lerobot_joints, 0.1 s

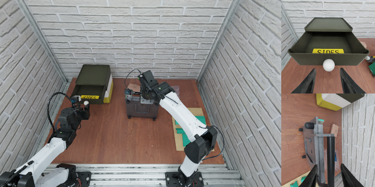R joints 34 97 104 -59 9 -59, 378 -80 276, 59 21 -78, 81 -7 59, 46. L joints -8 59 28 13 -6 -2, 354 275 192, 95 -2 -31, -2 -100 1, 52. Camera -124 -56 905, 63 -1 -78, 0 -100 1
{"right_j1.pos": 34.3, "right_j2.pos": 96.6, "right_j3.pos": 104.0, "right_j4.pos": -59.1, "right_j5.pos": 9.5, "right_j6.pos": -59.0, "right_grip.pos": 49, "left_j1.pos": -8.0, "left_j2.pos": 59.4, "left_j3.pos": 28.3, "left_j4.pos": 13.0, "left_j5.pos": -6.4, "left_j6.pos": -2.2, "left_grip.pos": 56}

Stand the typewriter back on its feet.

{"right_j1.pos": 33.7, "right_j2.pos": 98.9, "right_j3.pos": 105.8, "right_j4.pos": -59.5, "right_j5.pos": 9.0, "right_j6.pos": -59.4, "right_grip.pos": 49, "left_j1.pos": -8.6, "left_j2.pos": 57.0, "left_j3.pos": 31.6, "left_j4.pos": 9.2, "left_j5.pos": -6.5, "left_j6.pos": -2.0, "left_grip.pos": 55}
